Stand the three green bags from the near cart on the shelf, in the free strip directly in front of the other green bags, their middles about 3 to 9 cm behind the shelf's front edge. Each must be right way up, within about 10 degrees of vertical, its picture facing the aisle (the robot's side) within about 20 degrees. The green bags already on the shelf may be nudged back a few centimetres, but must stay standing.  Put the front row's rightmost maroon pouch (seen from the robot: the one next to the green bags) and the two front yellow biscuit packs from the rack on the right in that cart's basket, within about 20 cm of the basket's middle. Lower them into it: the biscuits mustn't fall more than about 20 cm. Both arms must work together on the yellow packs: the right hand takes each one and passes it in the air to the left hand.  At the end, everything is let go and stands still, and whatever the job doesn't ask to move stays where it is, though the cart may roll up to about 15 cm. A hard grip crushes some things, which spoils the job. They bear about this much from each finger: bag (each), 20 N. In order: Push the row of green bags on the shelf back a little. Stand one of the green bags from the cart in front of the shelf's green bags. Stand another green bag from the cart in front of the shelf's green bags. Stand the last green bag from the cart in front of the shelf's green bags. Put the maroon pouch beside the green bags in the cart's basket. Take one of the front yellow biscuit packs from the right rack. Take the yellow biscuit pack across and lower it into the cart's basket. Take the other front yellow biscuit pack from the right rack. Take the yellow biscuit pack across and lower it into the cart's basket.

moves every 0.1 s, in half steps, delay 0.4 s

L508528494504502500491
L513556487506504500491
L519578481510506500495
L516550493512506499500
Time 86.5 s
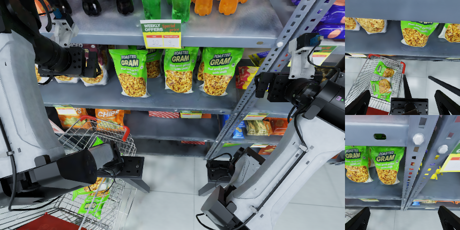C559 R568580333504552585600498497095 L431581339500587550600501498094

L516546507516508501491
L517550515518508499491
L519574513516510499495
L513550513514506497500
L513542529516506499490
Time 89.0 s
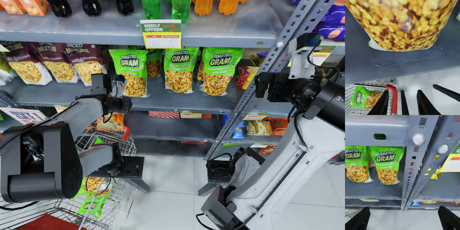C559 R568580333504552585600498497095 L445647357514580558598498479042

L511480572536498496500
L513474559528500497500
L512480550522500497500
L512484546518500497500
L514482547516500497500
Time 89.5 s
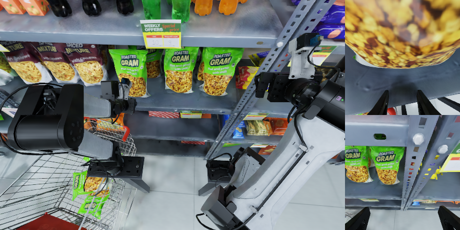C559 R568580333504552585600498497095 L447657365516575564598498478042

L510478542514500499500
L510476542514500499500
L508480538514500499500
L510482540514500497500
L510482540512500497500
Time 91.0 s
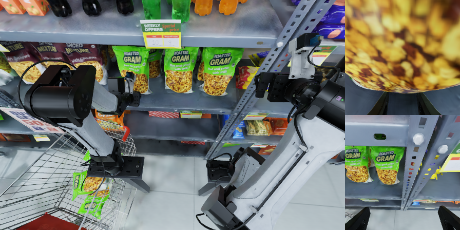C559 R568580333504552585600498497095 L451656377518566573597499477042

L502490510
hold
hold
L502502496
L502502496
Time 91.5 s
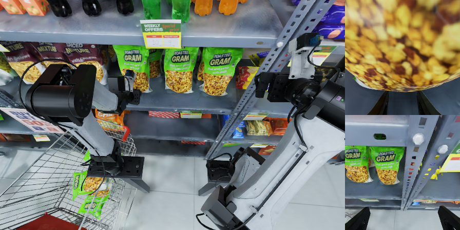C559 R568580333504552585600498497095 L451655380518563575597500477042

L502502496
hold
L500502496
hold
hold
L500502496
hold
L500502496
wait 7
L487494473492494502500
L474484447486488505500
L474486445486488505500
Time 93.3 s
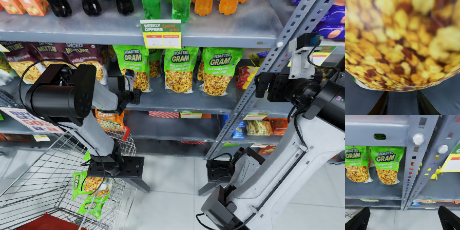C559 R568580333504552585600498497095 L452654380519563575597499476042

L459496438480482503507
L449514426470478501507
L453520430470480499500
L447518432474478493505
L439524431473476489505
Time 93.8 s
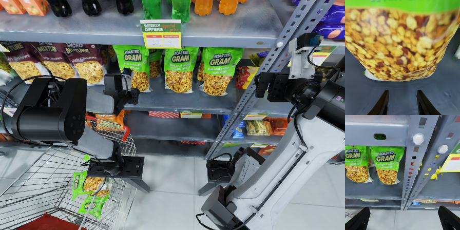C559 R568580333504552585600498497095 L451648376517563576598500478043

L429524425475474483500
L457520444481484487500
L462526448481484483500
L462532448481484479500
L450532446483480479500
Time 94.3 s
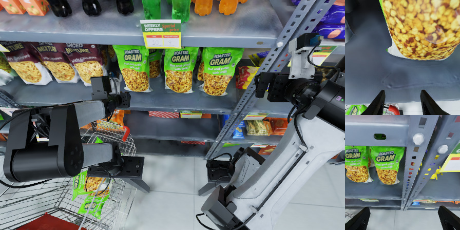C559 R568580333504552585600498497095 L438646365507570571600496494053

L450532446485480477508
L456536446485482473508
L464534452487484475500
L468538451487484473500
L464538452491482472500
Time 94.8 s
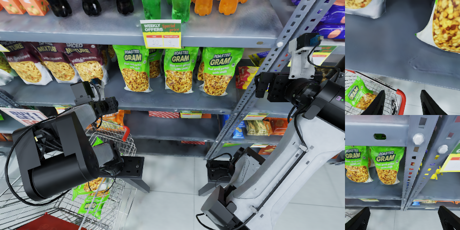C559 R568580333504552585600498497095 L425648357502574567598485513055

L468534457493484476500
L468534455493484476507
L468534453495484474507
L470532457497484476500
L470532455499482476505
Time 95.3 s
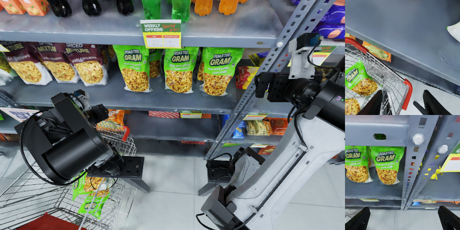C559 R568580333504552585600498497095 L414654346502578562590472533060

L468532457501482478505
L472530459501482480500
L472532455501482480500
L472534451503480480500
L474532455503480482500
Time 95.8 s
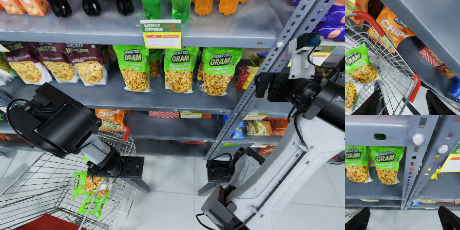C559 R568580333504552585600498497095 L406661336503581559578461549070

L480536451503480482507
L482538447503480482507
L480536449503480482500
L482538445503478482505
L487538443503478482505
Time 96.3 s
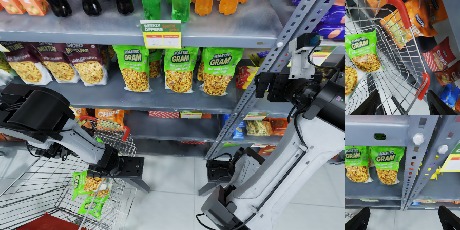C559 R568580333504552585600498497095 L400669325503581558560452564073

L492538444505478482500
L497540440505478482500
L501542438505478480500
L505542440505478478500
L513544437505478476507
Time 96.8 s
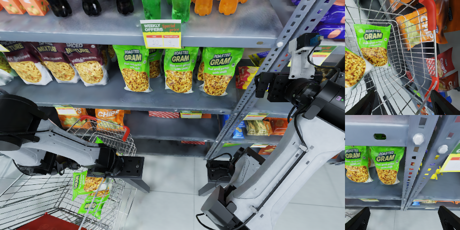C559 R568580333504552585600498497095 L393676312499581559541447574082

L519546437505478474507
L523546437507478474500
L525550441507478472505
L530552445509480472505
L532554445509478472500
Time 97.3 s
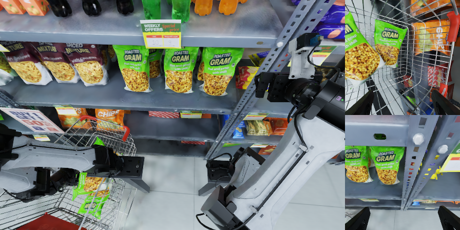C559 R568580333504552585600498497095 L388684298493580559522443579087

L535540468509486476500
L535550486509492478500
L534560502511496479500
L534570504511494479500
L532554507507496484500
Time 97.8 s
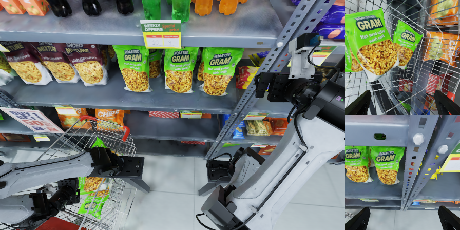C559 R568580333504552585600498497095 L386694281488581558501442581093

L526544509505498488500
L521542513506500490500
L523544517506500490500
L527540521507500488500
L527532523507498488500
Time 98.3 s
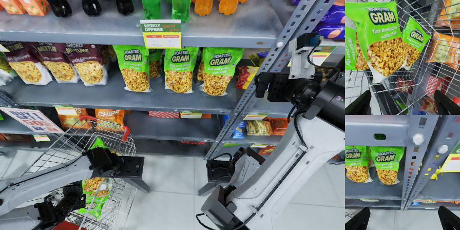C559 R568580333504552585600498497095 L388704278490580559493440580093

L525530521507498488500
L525528521505498488500
L527526523507500488500
L527526523507500488500
L527522523507500488500
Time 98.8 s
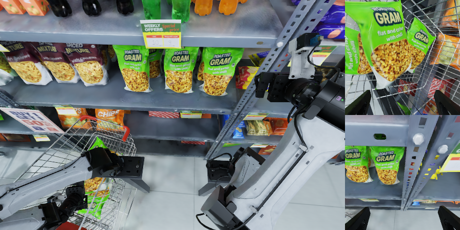C559 R568580333504552585600498497095 L387710278489580559494441580093

L529516525507500488500
L529512525507502488500
L529510525509502488500
L531510527509502488500
L533508527509500486500
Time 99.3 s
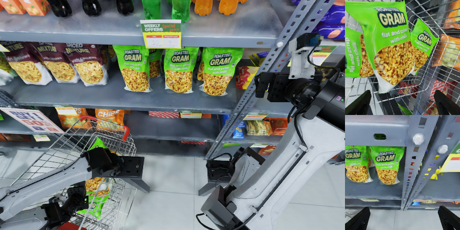C559 R568580333504552585600498497095 L387714278489581558493441580093

L531504525509500488500
L523500517506500490500
L514498509504500494500
L508498506
L506498504
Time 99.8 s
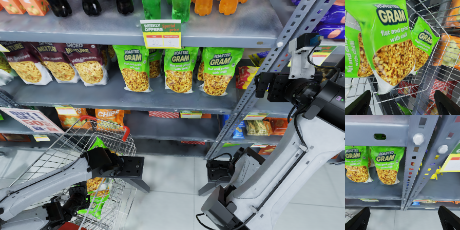C559 R568580333504552585600498497095 L388715278490580559493441580093

L504500504
hold
hold
hold
hold
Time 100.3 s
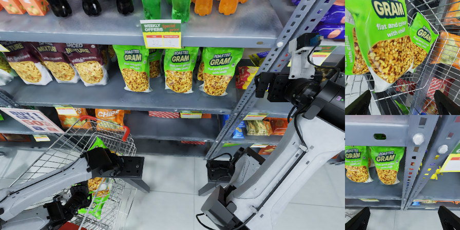C559 R568580333504552585600498497095 L390715280492579561491439579093

hold
L506528492
L513558485
L513554487
L507558480498502506500
L497560474496504510500
L495568478498504510500
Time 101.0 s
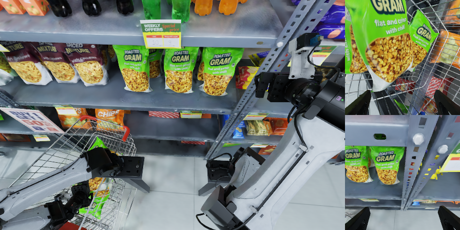C559 R568580333504552585600498497095 L391716281493579561490439578093

L495566484500504508500
L488546505510504510500
L483530521520502509500
L482508539532500509500
L480488551542500508500
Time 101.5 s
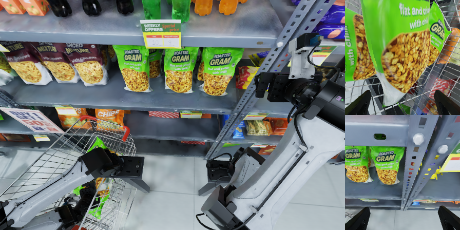C559 R568580333504552585600498497095 L394729280495578563488437577093

L479478559544500508500
L479472561544498508500
L481470561542498508500
L479474559540496508500
L475468559535496510500
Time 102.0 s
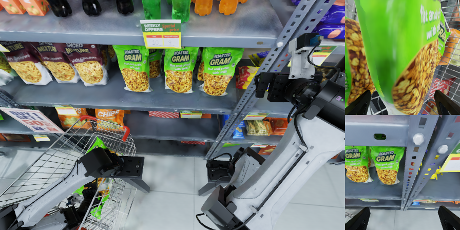C559 R568580333504552585600498497095 L392738283494569572491428569093

L475460557531494511500
L474448547524494509500
L472438539522492507500
L467434531518490507500
L459432520514490509500
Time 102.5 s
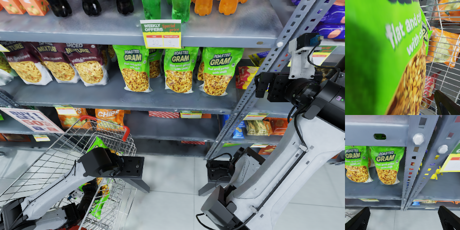C559 R568580333504552585600498497095 L390736292495555583493416555093

L451456514511490512500
L448478510509490512500
L454494512507492512500
L460494508506492510500
L470498499506492508495
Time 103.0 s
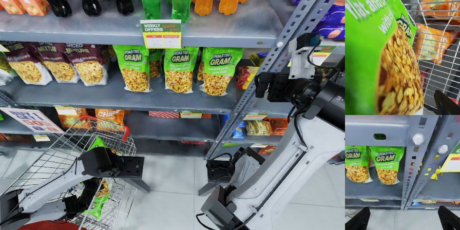C559 R568580333504552585600498497095 L390729301496546589492411546093

L476500493508492508495
L480502491508492508493
L486500491510494508493
L485498489508494508493
L489496488508494506493
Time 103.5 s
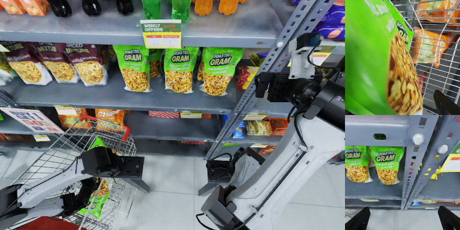C559 R568580333504552585600498497095 L387728303495546589493411545091

L490490492508494506493
L490488496508496506493
L492486498506496506493
L492488500506496506493
L492488500506496504493
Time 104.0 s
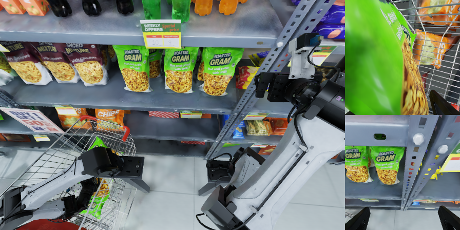C559 R568580333504552585600498497095 L386732301493544589494410544078

L494488500506496504493
L494490500506496504493
L494492500504498504493
L494496500502498504493
L494498500502500504493
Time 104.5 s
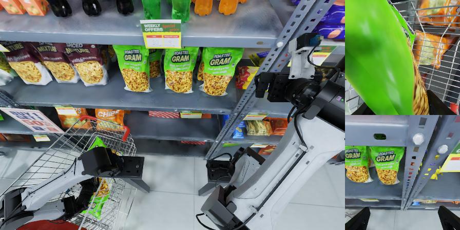C559 R568580333504552585600498497095 L385731301492543590494410543068

L494498500500500504493
L496500500500500504493
L498502500498500504493
L498502498498500504493
L498504498498500502493
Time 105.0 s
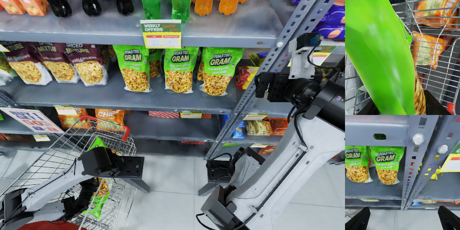C559 R568580333504552585600498497095 L385730301491541591494409541060

L498504498498502502495
L498504498498502504507
L498504498
L498504498
L498504498
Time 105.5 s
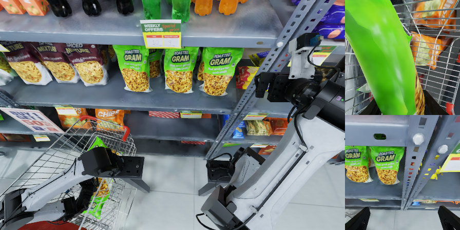C559 R568580333504552585600498497095 L385730301490540591494409540056

L500504498
hold
L506492494496502500500
L511480487492504500500
L513470483490506500500
L513462477488508499500
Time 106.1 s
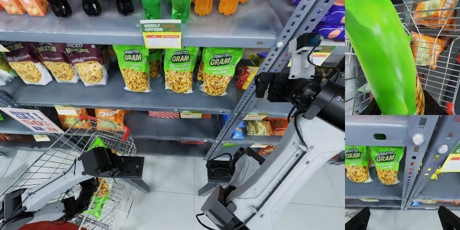C559 R568580333504552585600498497095 L385730301490540591494408540055

L503446472488506497500
L499430472490504494500
L503402476492504496500
L509384482494506496506
L519398487490514504500
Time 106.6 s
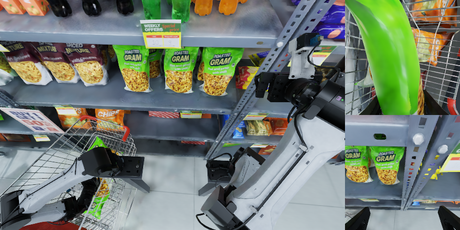C559 R568580333504552585600498497095 L388727301492542590498409542055

L526420491489520513500
L530442495487526517500
L532454497485530521500
L528456495481532523500
L522456493479534525500
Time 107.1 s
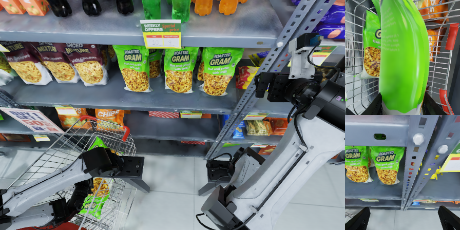C559 R568580333504552585600498497095 L389710297492548587510413549053

L516452491479534525500
L514450493479536525500
L510444498479536523500
L508438502479536521500
L502428508477536521500
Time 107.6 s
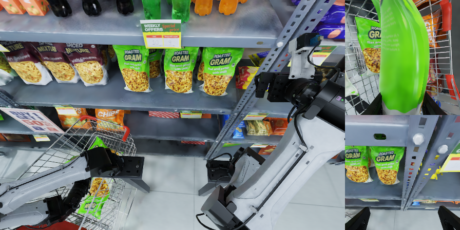C559 R568580333504552585600498497095 L392703297496554584535422552052

L496420510477536519500
L493400524479534519500
L492386536481530515500
L496372554485524513506
L501368566490516506500
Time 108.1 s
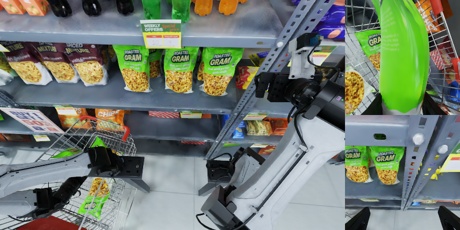C559 R568580333504552585600498497095 L392693297501565576564441549052

L517370575496508498500
L528374581502500494500
L546376584507496488500
L558378587511494483500
L574382585515494479500
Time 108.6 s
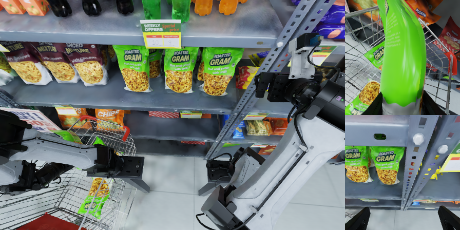C559 R568580333504552585600498497095 L387669306504575566589468532052

L584386582519496479500
L604392581525502479500
L624394587531512475500
L607422567531510473500
L603436555531512469500
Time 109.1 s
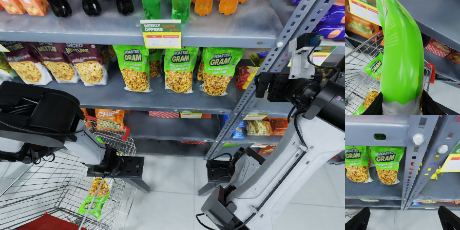C559 R568580333504552585600498497095 L392647321503575566593474525052

L594444544531510471500
L592450534523510479506
L567462521515504485500
L567468517515508485500
L573474517515512485506
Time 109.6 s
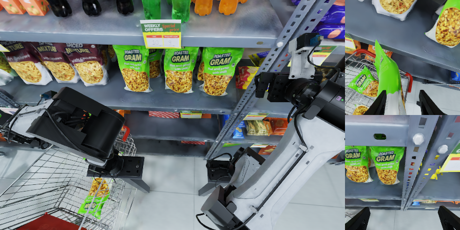C559 R568580333504552585600498497095 L407633333511567573595470513049

L577478515515516485500
L579478514520520489500
L579482514522524491506
L581488514526530491500
L573490517528532495500
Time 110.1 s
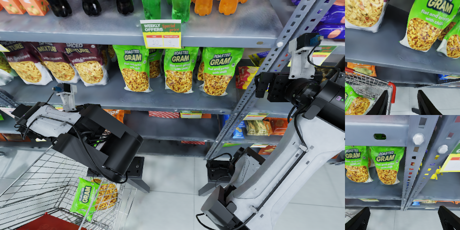C559 R568580333504552585600498497095 L423625339526554580594466493043

L559492519530532497506
L553496522532532499500
L547498524534532500500
L543500526534534500506
L543498530532536501500
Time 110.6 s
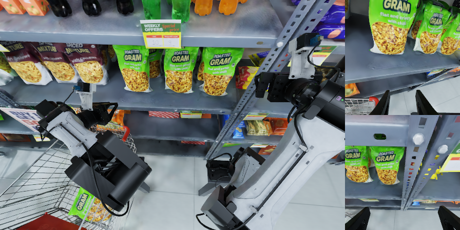C559 R568580333504552585600498497095 L441623341546541579588467465038

L544498534532536501500
L548496534534538502506
L552494536534538500500
L558488535532538501500
L564486533532540501506
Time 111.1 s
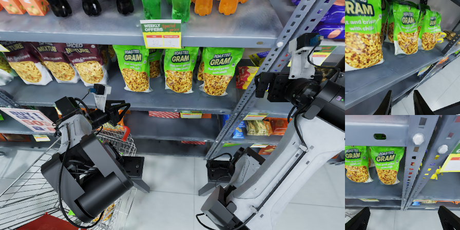C559 R568580333504552585600498497095 L452626343566528570576474440032

L569480531530538501500
L575476531530536499500
L557476527524524499506
L557474527522520499500
L563472527522518497500
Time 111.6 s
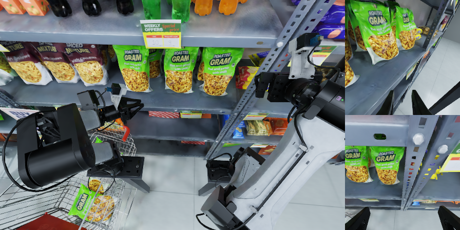C559 R568580333504552585600498497095 L467630346587517546549483414026

L579474526518520497506
L582472536518514497500
L582466544520508495500
L582468546520504495506
L560472543514496493500
